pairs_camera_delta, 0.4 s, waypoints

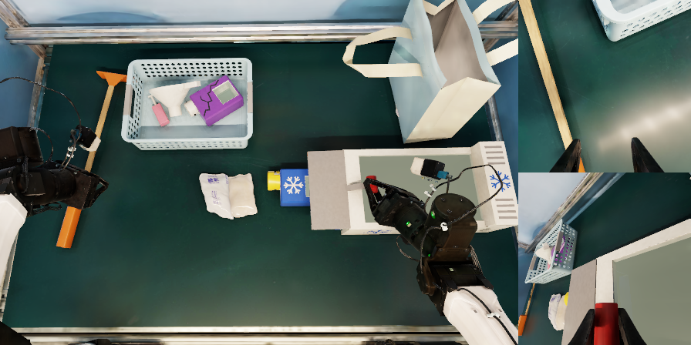R 235 27 761, -43 -59 68, 75 18 64, 20. L -354 19 791, 19 -5 98, 92 35 -16, 46. Camera 853, -1 -29 -96

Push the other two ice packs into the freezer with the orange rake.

R: position x=+1 y=+0 z=+2 rotation rx=-0.9 ry=-1.1 rz=+0.4 grip=-20 | L: position x=-65 y=+3 z=+14 rotation rx=-1.9 ry=-5.5 rz=-9.8 grip=-1
